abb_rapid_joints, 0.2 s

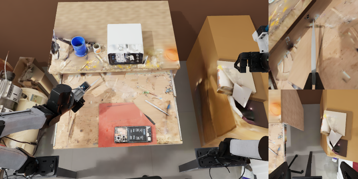R joints -13 78 98 -84 -5 -11, 277 -448 298, 44 -1 -90, -2 -100 0, 95. L joints -35 88 27 21 -6 24, 312 207 39, 68 -34 -65, -67 -64 -37, 7. Camera -88 9 885, 44 -5 -90, -6 -100 3
T_ROB_R: MoveAbsJ [-13.4,78.0,97.9,-84.2,-5.3,-11.0], vmax, fine, tool0;
T_ROB_R: g_MoveTo 94.6;
T_ROB_L: MoveAbsJ [-34.6,88.1,26.9,20.6,-6.0,23.6], vmax, fine, tool0;
T_ROB_L: g_MoveTo 7.1;

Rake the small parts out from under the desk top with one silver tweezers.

T_ROB_L: MoveAbsJ [-33.5,87.7,26.1,20.9,-7.7,22.1], vmax, fine, tool0;
T_ROB_L: g_MoveTo 0.0;
